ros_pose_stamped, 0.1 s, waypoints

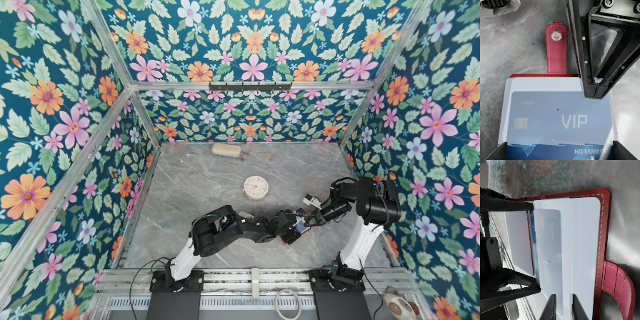R 216 -245 23, -23 76 -60, 27 -54 -80, 13. L 213 -175 21, 35 -64 -68, -88 -48 0, 84. Camera -110 62 911, 62 0 -78, 0 -100 0
right_pose: {position: {x: 0.2163, y: -0.2453, z: 0.0225}, orientation: {x: -0.877, y: -0.176, z: 0.044, w: 0.445}}
right_gripper: {position: 0.0133}
left_pose: {position: {x: 0.2128, y: -0.1748, z: 0.0206}, orientation: {x: 0.788, y: -0.470, z: 0.342, w: 0.205}}
left_gripper: {position: 0.0843}

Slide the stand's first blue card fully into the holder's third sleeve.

right_pose: {position: {x: 0.2166, y: -0.2439, z: 0.0200}, orientation: {x: -0.875, y: -0.178, z: 0.046, w: 0.447}}
right_gripper: {position: 0.0126}
left_pose: {position: {x: 0.2127, y: -0.1748, z: 0.0205}, orientation: {x: 0.786, y: -0.474, z: 0.339, w: 0.207}}
left_gripper: {position: 0.0787}
